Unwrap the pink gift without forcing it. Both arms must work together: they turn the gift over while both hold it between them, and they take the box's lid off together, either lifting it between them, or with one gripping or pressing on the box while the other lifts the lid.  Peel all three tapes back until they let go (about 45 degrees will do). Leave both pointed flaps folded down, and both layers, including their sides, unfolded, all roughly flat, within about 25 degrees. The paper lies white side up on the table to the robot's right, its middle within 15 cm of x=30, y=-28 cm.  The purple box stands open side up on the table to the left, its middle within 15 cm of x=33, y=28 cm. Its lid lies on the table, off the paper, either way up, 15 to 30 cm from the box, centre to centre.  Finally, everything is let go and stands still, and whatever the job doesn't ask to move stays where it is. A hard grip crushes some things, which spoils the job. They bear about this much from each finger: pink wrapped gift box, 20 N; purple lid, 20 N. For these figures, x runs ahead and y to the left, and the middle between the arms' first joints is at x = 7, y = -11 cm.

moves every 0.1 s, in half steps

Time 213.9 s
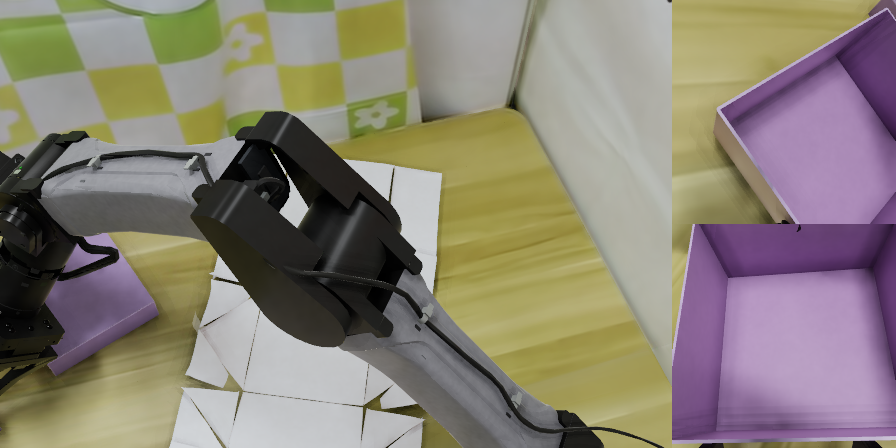C555 R411671326447570453434501576060 L386672307518569570595470506000

R501526484500494500500 L536514478492498479500
R499522489 L533510484492500482500
R500518492 L533506487492502482500
R500514492 L531502490492502485500
R501512493 L529502491495502485500
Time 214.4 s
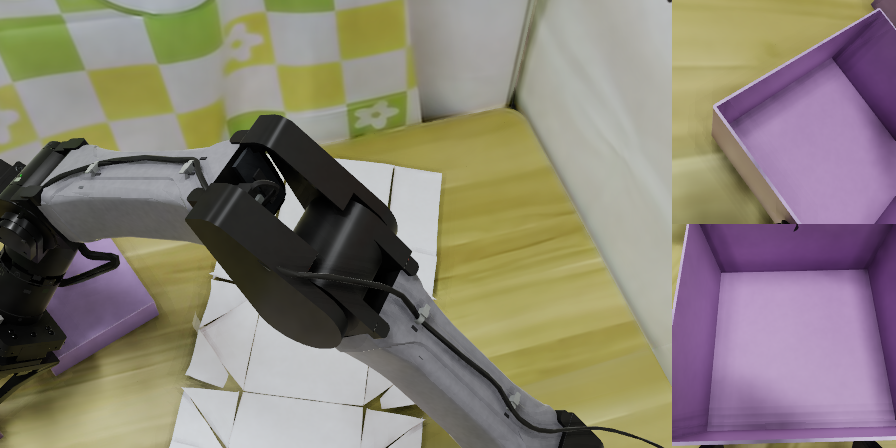C555 R411673325447570452433500574060 L387673305518570569595468507000

R500510494 L528500493495500485500
R500510494 L528500493495500485500
R500510494 L527500494495500485500
R500510494 L527500494495500485500
R500508494 L527500494495500485500
R500508494 L525500496496500486500
R500508494 L525500496496500486500
R500508494 L525500496496502486500
R500510494 L525500496496500486500
R500508494 L525500496496500486500
R500508494 L525500496496500486500
R500508494 L525500496496500486500
R504508498500502494500 L511496494494500489500
R506506503501504493500 L495492493494500492500
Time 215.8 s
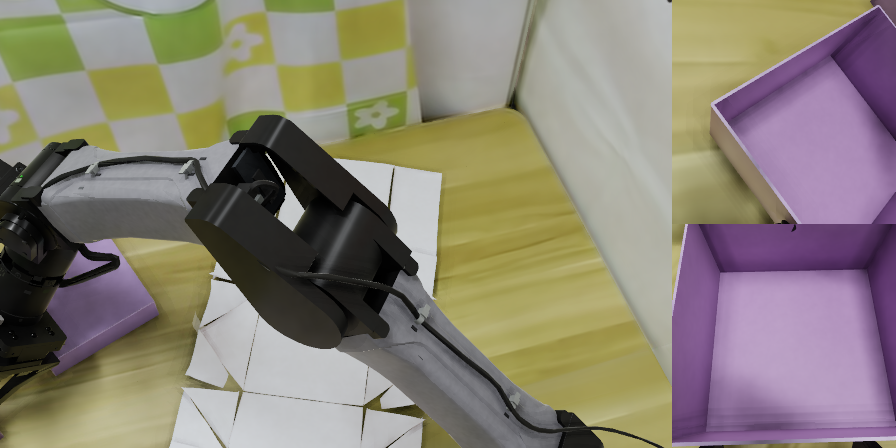C555 R411673325447570452433500574060 L387673305519570569594467507000

R516502512501504493500 L486488485494500492500
R525498520501504493500 L478484477495500493500
R533474529501504493500 L470460473
R540448539501504493500 L460440472
R545440546502512491500 L457416483498500511500
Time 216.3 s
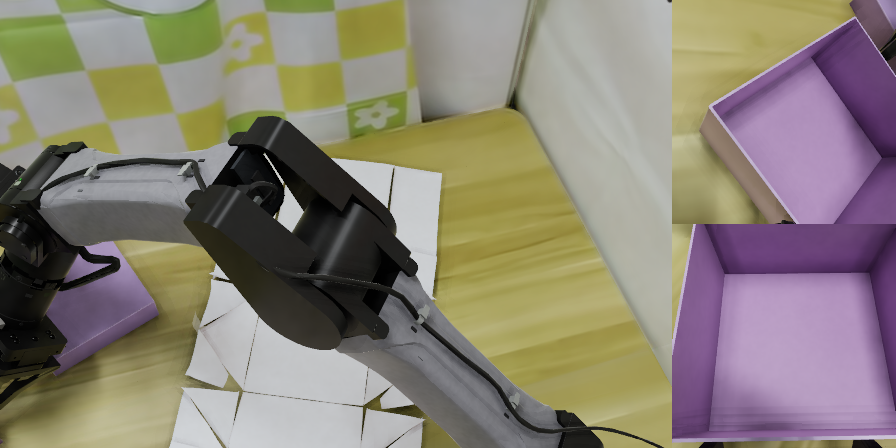C555 R411673323448569449430500571060 L387668302527568568590458507000

R547432553504520490500 L460406491498500514500
R543426554507524490500 L469410496497500516500
R549418560508530488500 L473404500497500519500
R557422565506534484500 L476400506497498519500
R559438566506534481500 L476412506497498519500
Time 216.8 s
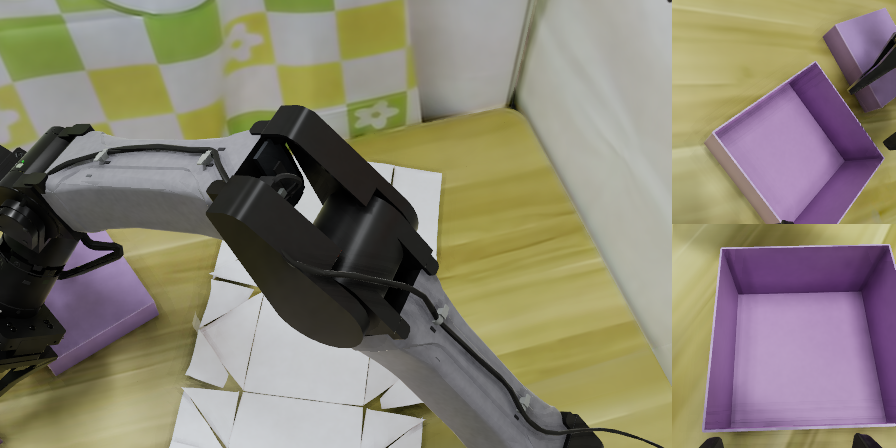C555 R413665323446567450432499573060 L385653302528568568590458506000

R566444573507538480500 L479440505497498516500
R573446574509542478500 L479464503497498516500
R583442575510546477500 L476478500497496516500
R585434579510546480500 L470482500497496519500
R589434580512546481500 L467482500498496520500
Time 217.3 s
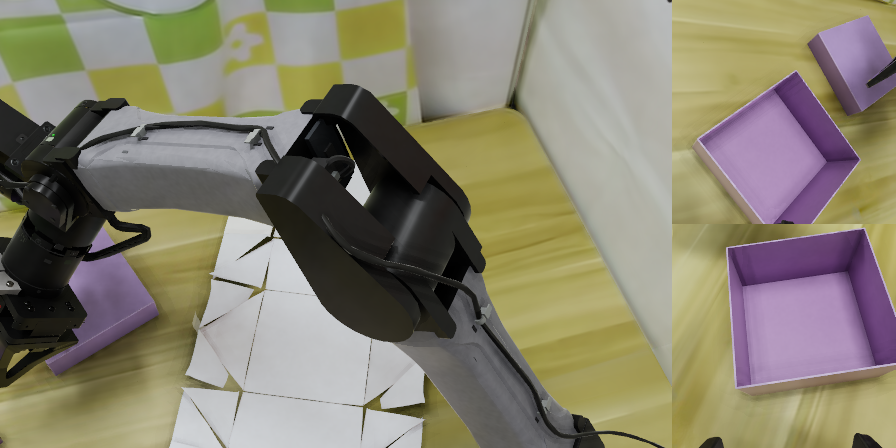C555 R420658326443570456441503581060 L387649302529568567589456506000

R594440581510548480500 L466482499497496521500
R602446578512548478500 L469484499498496520500
R606448576510548477500 L474492499498498517500
R613450575510548477500 L480502498498500511500
R619452574509548478500 L483506498498500509500
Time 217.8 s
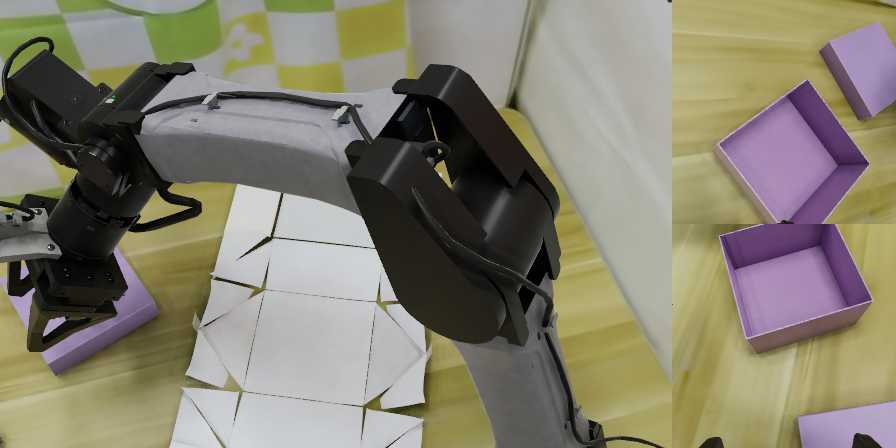C555 R431650331440573466455504589060 L384646303524570567592462507000

R627458574510548477500 L487506499497500506500
R631460569510546477500 L493504499
R635462568510546477500 L497502500
R639466563507544477500
R618476554507540477500
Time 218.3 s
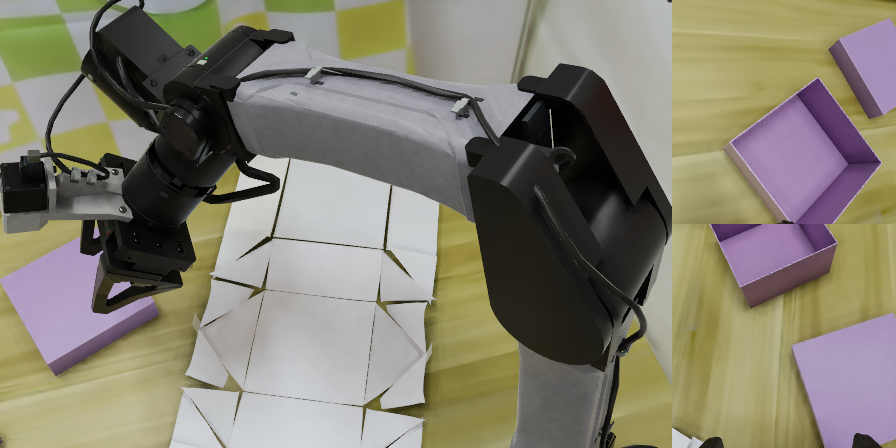C555 R447643337438575477469504595060 L383647302522571567593464508000

R619480550507538477500
R624482547507538477500
R621484544504536477500
R629480548506538478500
R633480544506536478500
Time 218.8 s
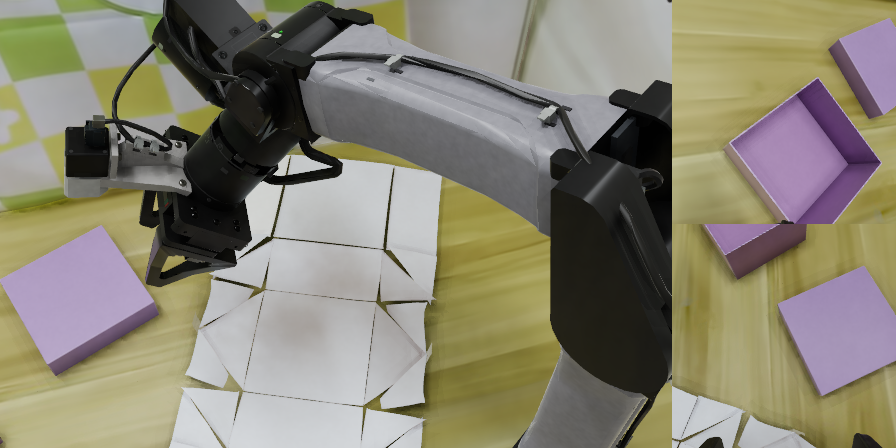C555 R459640342438576484480504598060 L383647302522571567593464508000

R631488537506534476500
R635486535507532477500
R639488531507530477500
R639492528506530476500
R642492525504530477500
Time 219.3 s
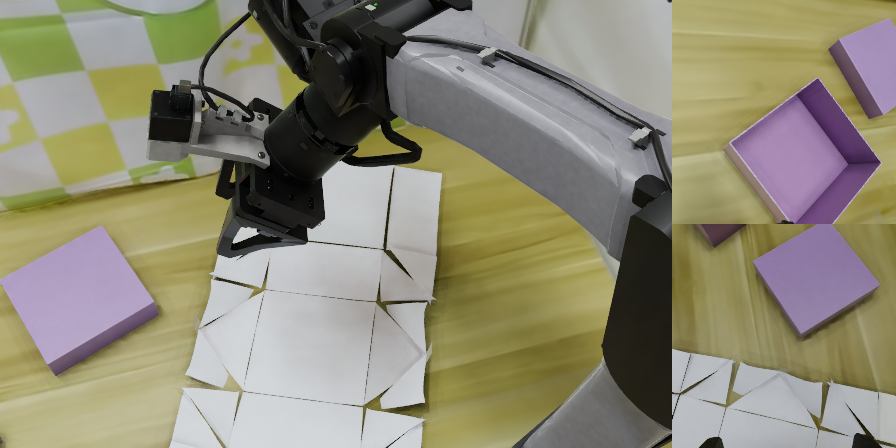C555 R475637347438578493492503600060 L383647302522571567593464508000

R641494519503528476500
R642496515503528476500
R616498505502522477500
R606498496500518479500
R599500495497518479500
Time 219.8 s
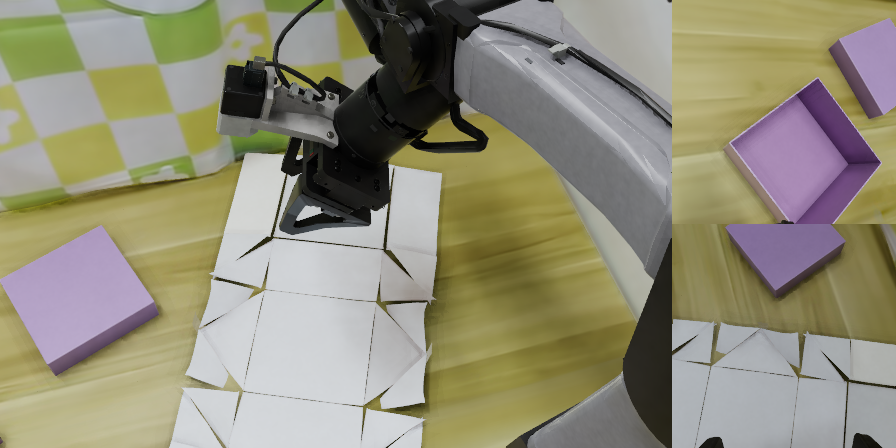C555 R487635352439579500500501600060 L383647302522571567593464508000

R600500496497520479500
R593498492499518480500
R584496487498516482500
R578496484498516482500
R576498485496516483500
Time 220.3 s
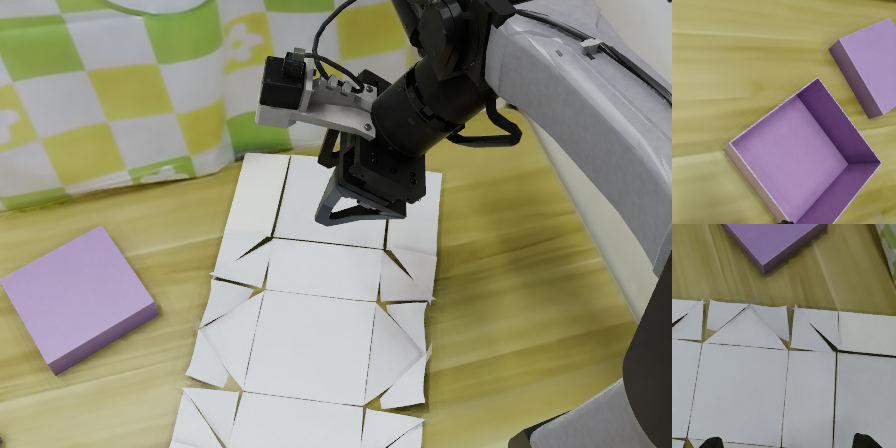C555 R495635354441581503504500600060 L383647302522571567593464508000

R573496485496516483500
R573496485496516483500
R571496483496516483500
R566494481498516485500
R558494480496514486500
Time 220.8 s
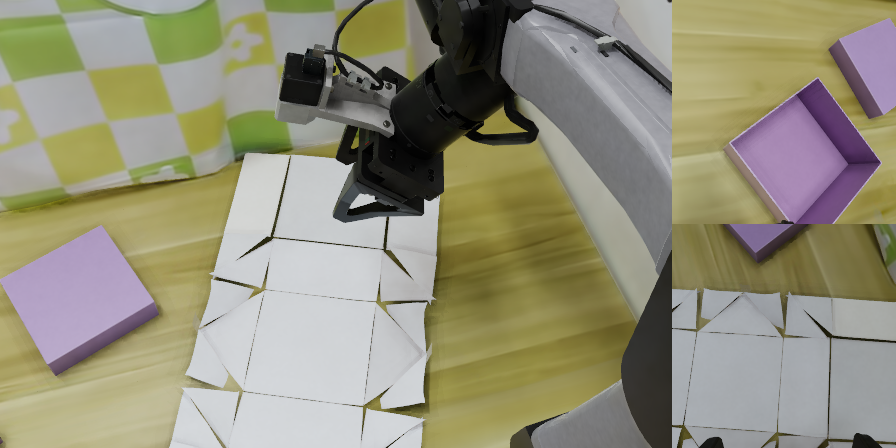C555 R499635355442581504506499600060 L383647302522571567593464508000

R553494477496514486500
R553498477495514485500
R551498479495514485500
R551498479495514485500
R546500479495512485500
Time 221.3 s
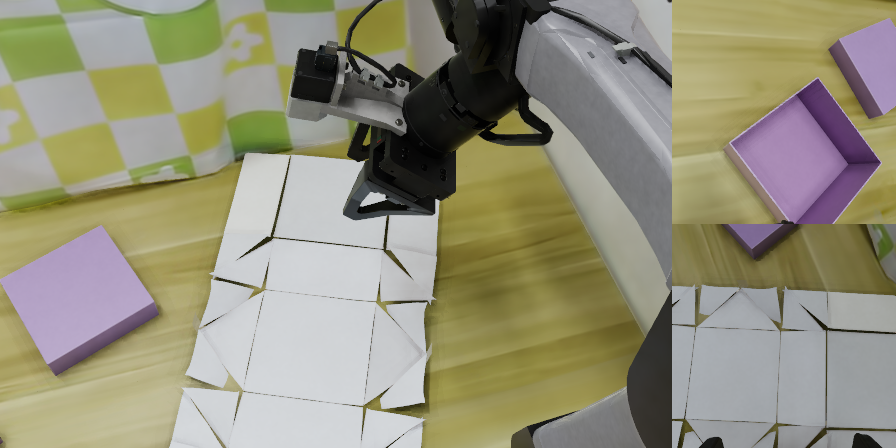C555 R502634354443582507509498600060 L383647302522571567593464508000

R534506480494508486500
R522512485491504489500
R514510491494502492500
R507506495
R501504501
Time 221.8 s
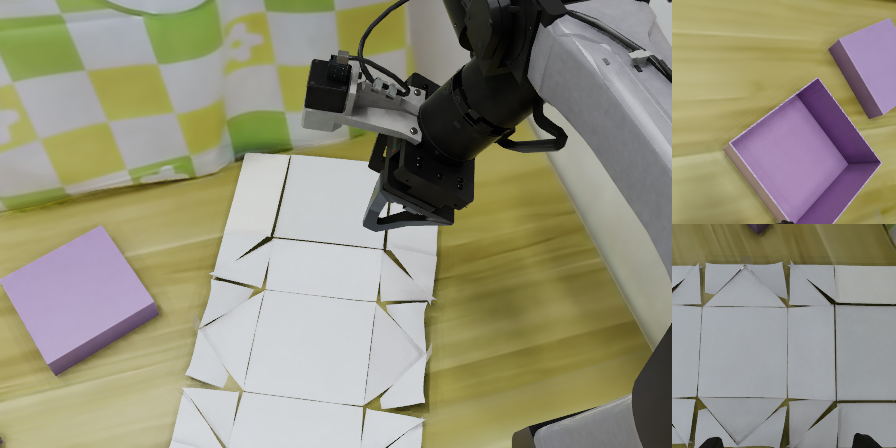C555 R505634352448585506512500599060 L383647302522571567593464508000

hold
R497500503
R497500503
R497500503
R497500503
R497500503
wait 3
L500500500500500500540
L500500500500500500540
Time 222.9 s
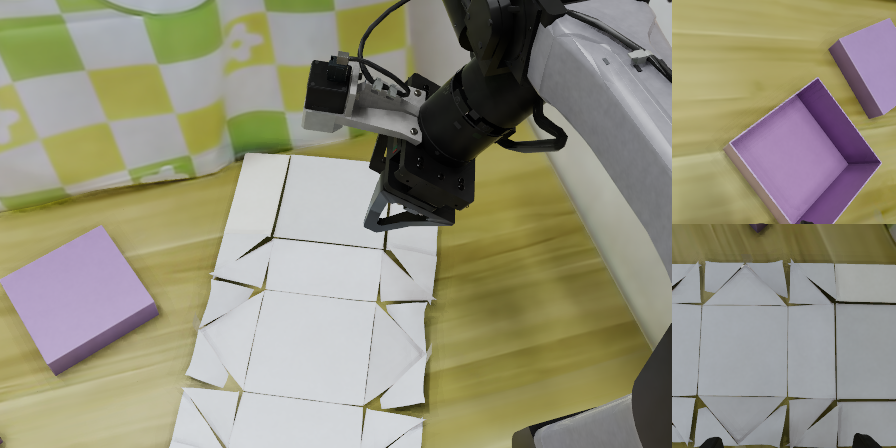C555 R506635352448585506512501599060 L383647302522571567593464508028

L500500500500500500540
L500500500500500500521
L500500500500500500512
hold
hold
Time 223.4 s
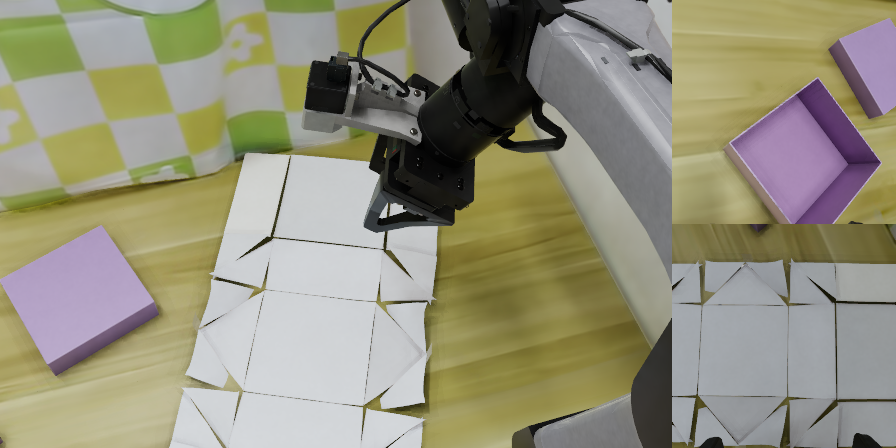C555 R506635352448585505512501599060 L383647302522571567593464508059

hold
hold
hold
hold
hold
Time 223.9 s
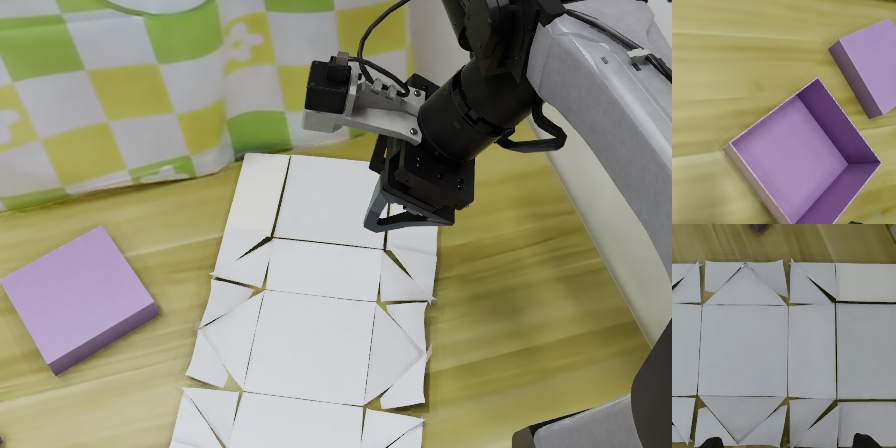C555 R506635352448585505512501599060 L383647302522571567593464508059

hold
hold
hold
hold
hold
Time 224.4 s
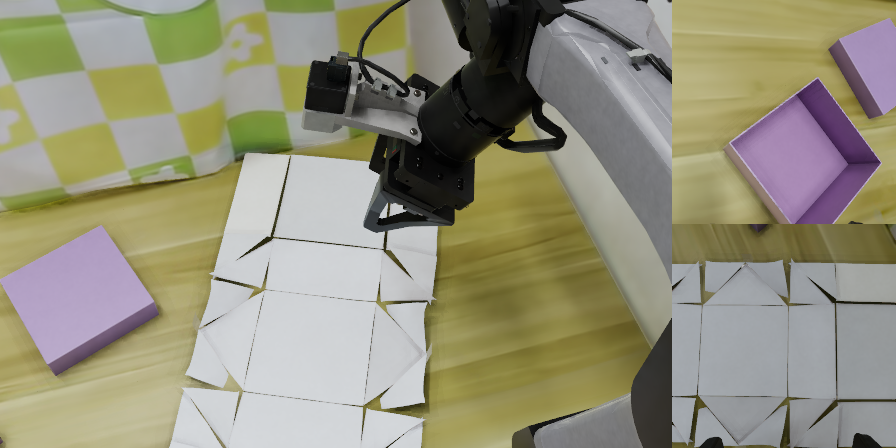C555 R506635352448585505512501599060 L383647302522571567593464508059

done
